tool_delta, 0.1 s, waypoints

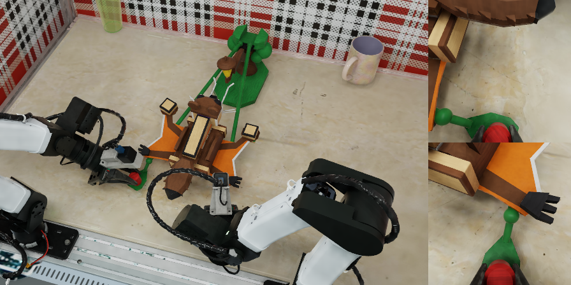R 18 918 571, -1 55 83, 100 -2 2, 24. L -181 911 651, 76 65 -4, -22 20 -95, 24. Camera 952, 0 77 64, 100 0 0

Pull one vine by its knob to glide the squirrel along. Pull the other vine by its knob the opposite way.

R500513497496501502496 L494502499501502500497
